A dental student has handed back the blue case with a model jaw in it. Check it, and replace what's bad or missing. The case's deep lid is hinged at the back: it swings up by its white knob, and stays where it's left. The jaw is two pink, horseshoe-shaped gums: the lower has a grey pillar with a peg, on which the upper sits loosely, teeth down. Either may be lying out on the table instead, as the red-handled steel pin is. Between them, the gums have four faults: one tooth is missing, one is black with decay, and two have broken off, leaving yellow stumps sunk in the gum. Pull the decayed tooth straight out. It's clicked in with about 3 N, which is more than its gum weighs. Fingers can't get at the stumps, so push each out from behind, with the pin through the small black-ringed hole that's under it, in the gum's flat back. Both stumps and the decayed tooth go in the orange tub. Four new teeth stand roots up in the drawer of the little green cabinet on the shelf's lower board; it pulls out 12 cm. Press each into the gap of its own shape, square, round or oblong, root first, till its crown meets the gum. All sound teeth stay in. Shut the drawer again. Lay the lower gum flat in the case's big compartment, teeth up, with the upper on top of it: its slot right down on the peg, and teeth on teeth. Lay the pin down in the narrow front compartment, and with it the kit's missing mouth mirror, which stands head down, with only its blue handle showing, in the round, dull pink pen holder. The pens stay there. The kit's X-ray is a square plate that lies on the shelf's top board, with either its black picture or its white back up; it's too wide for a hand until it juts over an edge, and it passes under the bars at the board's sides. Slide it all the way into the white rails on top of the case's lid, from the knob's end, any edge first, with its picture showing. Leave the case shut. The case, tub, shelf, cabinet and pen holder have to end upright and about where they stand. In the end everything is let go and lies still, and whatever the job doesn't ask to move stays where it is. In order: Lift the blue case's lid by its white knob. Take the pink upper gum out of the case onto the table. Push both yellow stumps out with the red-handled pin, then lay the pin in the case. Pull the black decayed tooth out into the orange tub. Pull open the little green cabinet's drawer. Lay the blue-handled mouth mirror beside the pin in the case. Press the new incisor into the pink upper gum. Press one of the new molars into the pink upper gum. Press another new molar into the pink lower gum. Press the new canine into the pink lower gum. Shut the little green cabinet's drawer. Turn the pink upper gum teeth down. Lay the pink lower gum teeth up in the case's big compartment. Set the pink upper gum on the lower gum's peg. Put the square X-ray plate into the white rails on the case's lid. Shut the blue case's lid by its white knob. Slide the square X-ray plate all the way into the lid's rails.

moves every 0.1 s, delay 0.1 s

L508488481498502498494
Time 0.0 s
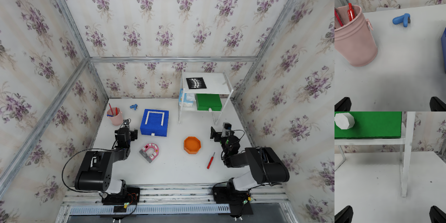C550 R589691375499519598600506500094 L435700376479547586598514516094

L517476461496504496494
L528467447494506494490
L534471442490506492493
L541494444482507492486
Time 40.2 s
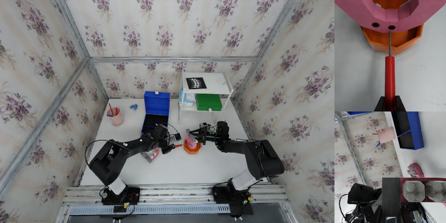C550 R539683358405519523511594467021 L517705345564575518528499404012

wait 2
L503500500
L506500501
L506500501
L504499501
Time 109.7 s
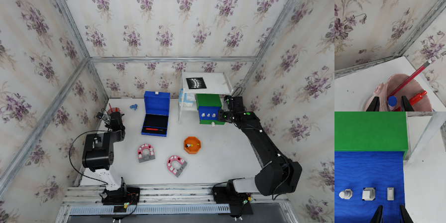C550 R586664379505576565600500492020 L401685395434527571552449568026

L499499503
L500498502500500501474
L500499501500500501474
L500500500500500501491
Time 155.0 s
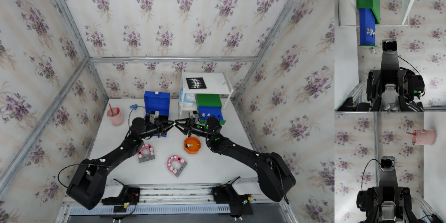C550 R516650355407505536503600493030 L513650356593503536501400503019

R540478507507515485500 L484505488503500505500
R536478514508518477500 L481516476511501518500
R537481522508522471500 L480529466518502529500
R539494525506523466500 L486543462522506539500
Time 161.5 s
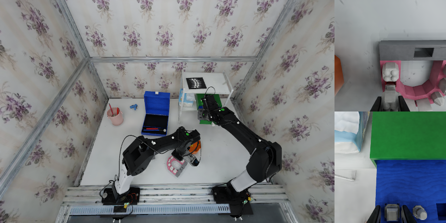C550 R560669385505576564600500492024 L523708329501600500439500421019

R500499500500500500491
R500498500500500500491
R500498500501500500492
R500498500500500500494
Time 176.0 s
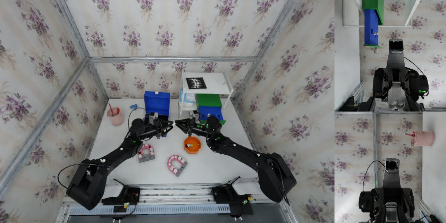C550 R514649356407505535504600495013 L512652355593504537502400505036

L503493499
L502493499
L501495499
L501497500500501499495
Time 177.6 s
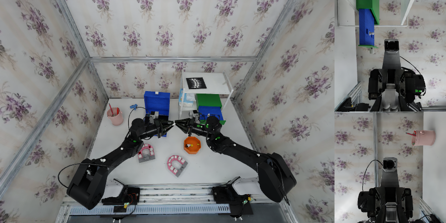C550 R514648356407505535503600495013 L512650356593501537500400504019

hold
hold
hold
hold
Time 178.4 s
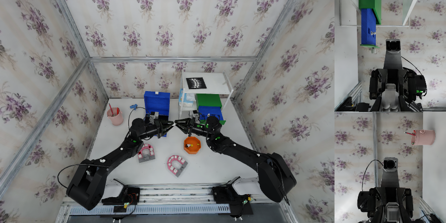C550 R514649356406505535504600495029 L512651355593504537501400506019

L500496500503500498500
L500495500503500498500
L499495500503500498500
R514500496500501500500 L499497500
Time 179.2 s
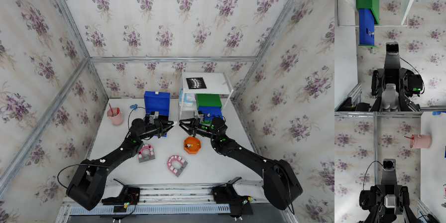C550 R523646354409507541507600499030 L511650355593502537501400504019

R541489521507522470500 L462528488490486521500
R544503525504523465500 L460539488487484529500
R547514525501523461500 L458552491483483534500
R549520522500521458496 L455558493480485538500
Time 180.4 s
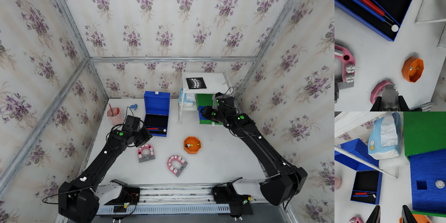C550 R557651376481569570595532494027 L476680347536587533579452538019

R543528508491501461500 L452535473475512536500
R535529508493501471500 L455530473475513532500
R527529508495501479500 L457525474476513529500
R519519505497502488500 L464524476479511524500
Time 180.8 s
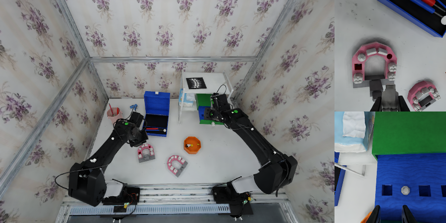C550 R565660379500575566600506494027 L466690344513598512593484534019

R514513502498502492500 L469524478482510520500
R510506501499502496500 L477527481487506514500
R509504500499503497500 L482532483490504510500
R508505499498503498500 L486526484492501507500
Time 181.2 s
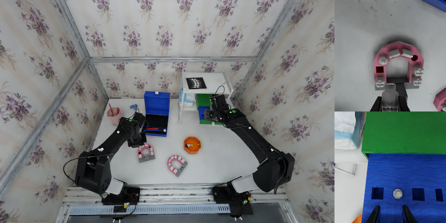C550 R566662380502575566600502495027 L462697342503600504596496528019

R508505499498503498500 L489516488493500505500
R507505499498503498500 L491505492495500504500
R505505498498502498500 L491503491495500504500
R503505498 L490503488494499504500
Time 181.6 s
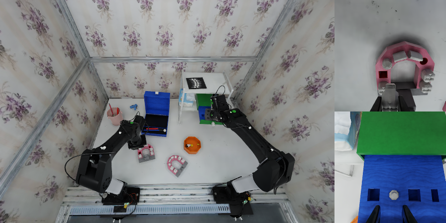C550 R568662380504575566600501493027 L462700342503600504596496527019

R501504497 L490503488493499504500
R500502498 L491503487493499504500
L494503489494499503500
L496501492496500502500
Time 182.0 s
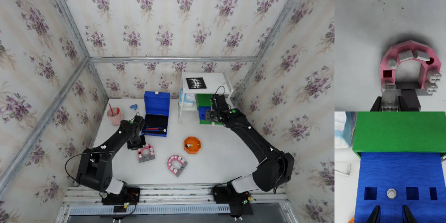C550 R568663379506576565600499492027 L460701340500600500596500528019

L498500495
L499500498
hold
hold
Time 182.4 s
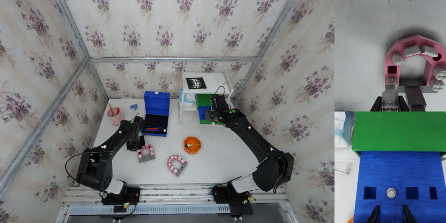C550 R568663379506576564600499492027 L459701338499600497596502528019

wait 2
R500506506 L501505502
R501512512 L502511503502500499500
R500515515 L502515503
R501514516 L503516503
R499508513 L503514505
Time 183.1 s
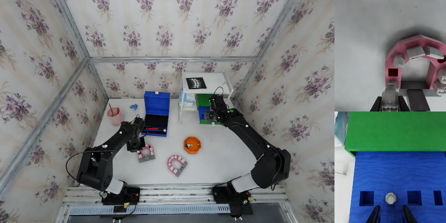C550 R569668382507577563600498491027 L459705338498600497596502528019

R499504511503499502500 L503512506
R498501508502498502500 L503508505
R498500506 L503505504
R497499504 L503503503
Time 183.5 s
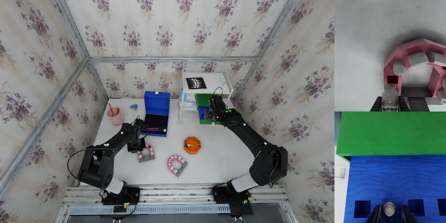C550 R569670384507577563599499490027 L459708339499600498596502528019

R497498504502498501500 L502502502
R497498503502498501500 L502502502
R498498503 L502501502
L502501501
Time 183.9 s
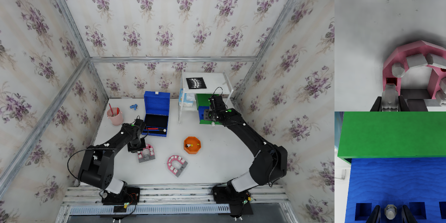C550 R569669385506576565600500491027 L459708339499600499596501528019

hold
R500501499500499500495
R500501499500500500495
R500500499500500500491
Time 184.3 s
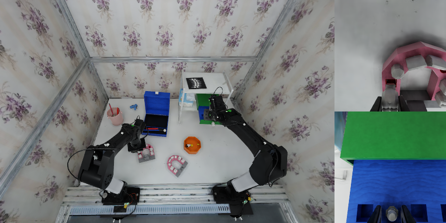C550 R569670385505576564600500492021 L460708339499600499596501528019

R500498500500500500491
R500498500500500500491
R500498500500500500493
R500498500500500500495
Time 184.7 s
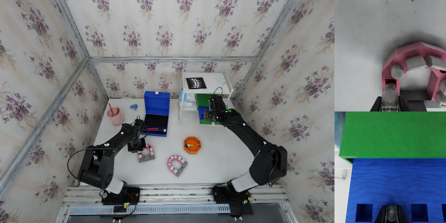C550 R569670385505576564600500492011 L460708339499600499596501528019

R500498500500500500495
R500498500500500500495
R500498500500500500495
R500495500500500500506
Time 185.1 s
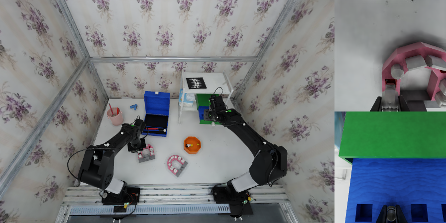C550 R569670385505576564600500492010 L460708339499600499596501528019

R500491500
R500488500
R500487500
R500486498
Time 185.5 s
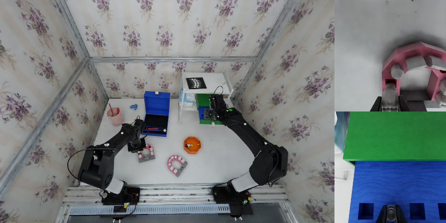C550 R569666385505576565600500492010 L460708339499600499596501528019

R500484497
R500488497
R500489495
R500491494
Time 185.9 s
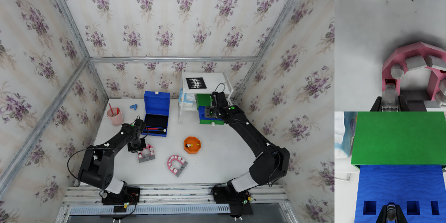C550 R569662384505576565600500492010 L460708339499600499596501528019

R499490494
R499488495
R499489495
R500488495
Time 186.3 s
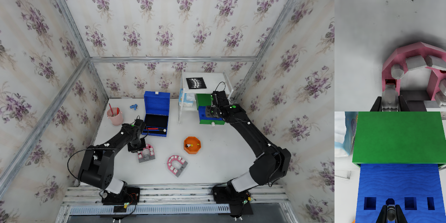C550 R569660383505577564600500492010 L460708339499600499596501528019

R500488495
R499489496
R499492496
R499494497
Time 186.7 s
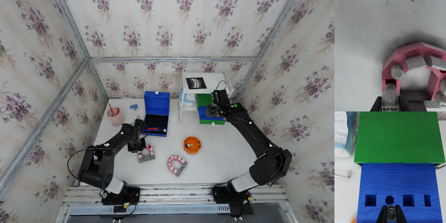C550 R569658383505577564600500492010 L460708339499600499596501528019

R499495498
R499494498
R499494498
R499494499
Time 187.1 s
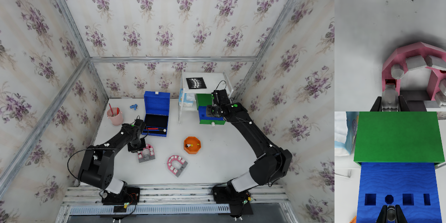C550 R569658382506577563600499492010 L460708339499600499596501528019

R499494499
R500495499
R500496499
R501497499
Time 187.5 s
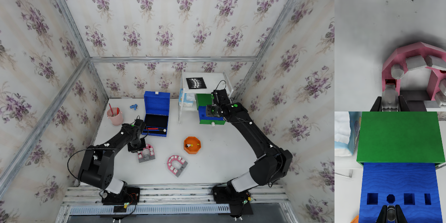C550 R569657382505576564600500492010 L460708339499600499596501528019

R501499500
hold
hold
hold
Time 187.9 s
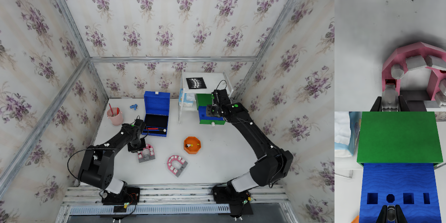C550 R569657382506576564600500492010 L460708339499600499596501528019

L501501499
L501502498499501501500
L501504499
L501506499498500501500
L500508499497500501500
L500510499496500501500
L500511500499500500500
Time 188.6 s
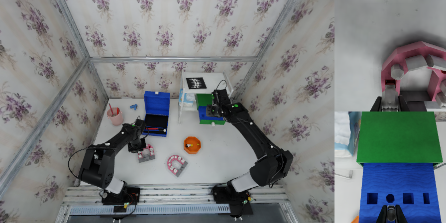C550 R569657382506576564600500492010 L460710339498600497596502528019

L500511500501500500500
L500512500502500499500
L500512500
L500512500
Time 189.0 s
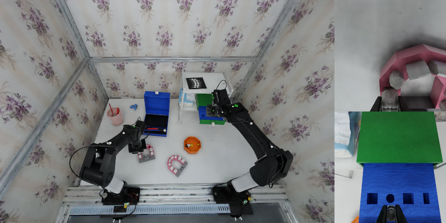C550 R569656382506576564600500492010 L460712339499600498596502528019

L501512500
L501510501
L500509500
L499509499
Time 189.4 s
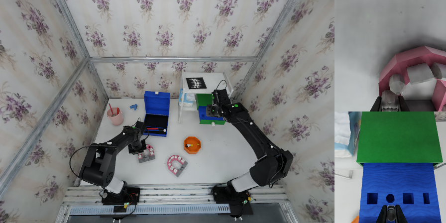C550 R569656382506576564600500492010 L460713338499600498596502528019

L500509499
L500509500
L500505499
L500502500
L500498500
L500495501
L500495501
L500495501
L500495501
L500495501
L501496502
L501496503
L501497503
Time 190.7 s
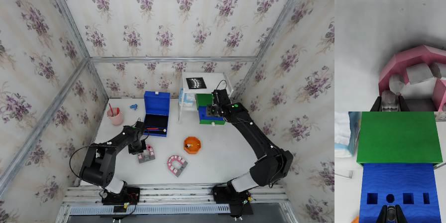C550 R569656382506576564600500492010 L460712338499600497596502528019

L501498503
L501499503
L501499502
L501500502
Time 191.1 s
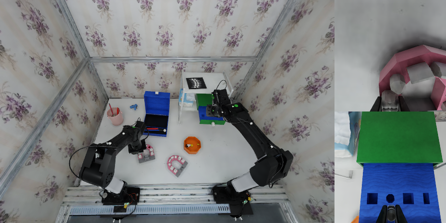C550 R569656382506576564600500492010 L460712338499600498596501528019

L501500502
L500500502
L500500502
L501500502
L501500502
L501500502
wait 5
R486490494504501513500 L500503500
R471480487508501526500 L500505500
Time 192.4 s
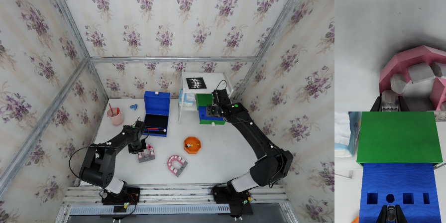C550 R569656382505576564600501491010 L460712339499600499596501528019

R458473481510500538500 L500505500500499500514
R451470478511499544500 L499505499500499500513
R448473480508497547500 L499505497499500501508
R446479481506495548500 L498505495
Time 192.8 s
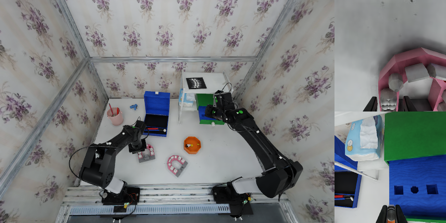C550 R558648375480566572593536492010 L460712340500600501596500528031

R444484481502492548500 L498505494
R443484480501490548500 L498505494
R443482480500487548500 L498489494
R443483479499485547500 L498473494
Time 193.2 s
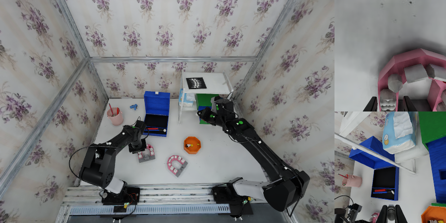C550 R543647369451552570569572496010 L460712340500600501596500528031

R443486477497482546500 L503456496502496496500
R443487475496480545500 L509444500508493490500
R446489474496478542500 L516443499512488482500
R449490474496477539500 L522446499514485476500
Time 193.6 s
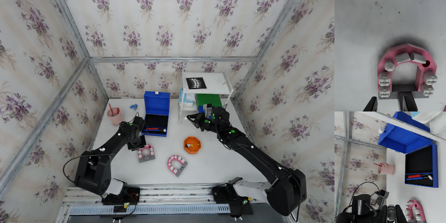C550 R528649363425531558536593496010 L463696342507599511594490531031

R454494476496476534500 L526450501514485471500
R458498476495476530500 L529451505515485468500
R472493480499482521500 L531452508515487465500
R485486484502488514500 L533453511516489464500
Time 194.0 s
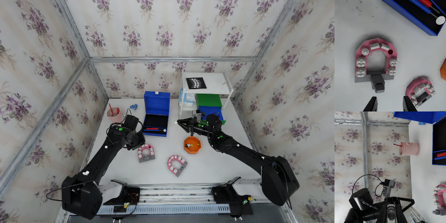C550 R516653359409513540510599491010 L470680342531590530582458540031

R494483488504493509500 L534457512515492462500
R497488491504495506500 L536458513515495461500
R498494492503496504500 L537457515515499460500
R499497492502497502500 L537454516517502460500
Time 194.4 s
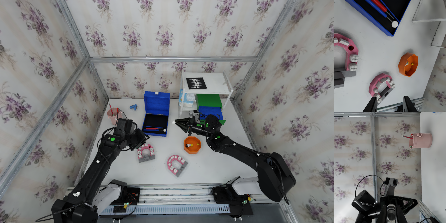C550 R514648357407505537503600494010 L480668343559566546555425537031

R499501494 L538453517518506460500
R499502495 L538453516519510461500
R500501497 L538453515520514463500
L538452513521517464500
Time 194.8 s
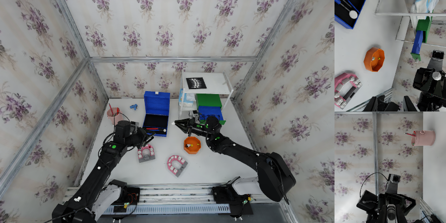C550 R514649356407505535503600494010 L490661348580536548526407526031

L536457511520518469500
L534461508520518473500
L537464508518514481500
L539467508516510487500
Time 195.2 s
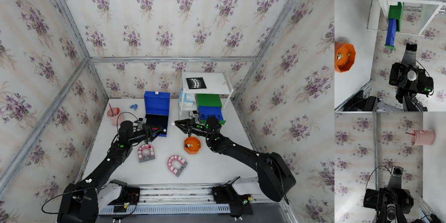C550 R514649356406505535503600495010 L499657352590514540508402517031

L528471505514506491500
L513473506512502493500
L502475506511499495500
L500479506509499496500
